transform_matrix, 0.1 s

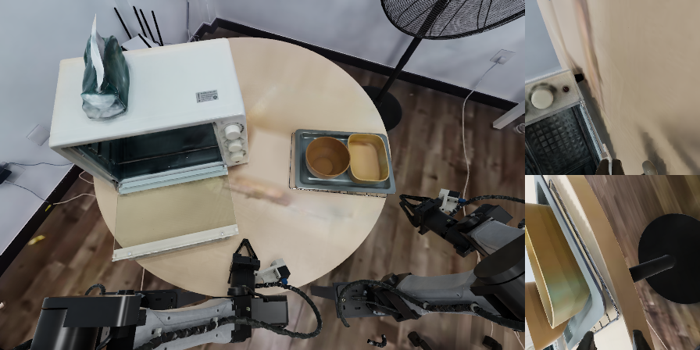R 256 -445 34, 75 35 -56, -48 -30 -82, 26. L 146 29 57, 89 -4 -46, -44 22 -87, 4. Camera 51 -4 722, 40 -3 -91, -4 -100 1
right matrix: 0.462 -0.480 0.746 0.256 -0.885 -0.301 0.354 -0.445 0.055 -0.824 -0.564 0.034; gripper: 0.026
left matrix: -0.132 -0.438 0.889 0.146 -0.975 0.218 -0.038 0.029 -0.177 -0.872 -0.456 0.057; gripper: 0.004

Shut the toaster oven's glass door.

right matrix: 0.460 -0.449 0.766 0.239 -0.887 -0.273 0.373 -0.450 0.042 -0.851 -0.524 0.058; gripper: 0.027
left matrix: -0.073 -0.430 0.900 0.133 -0.997 0.037 -0.063 0.063 -0.006 -0.902 -0.432 0.067; gripper: 0.003
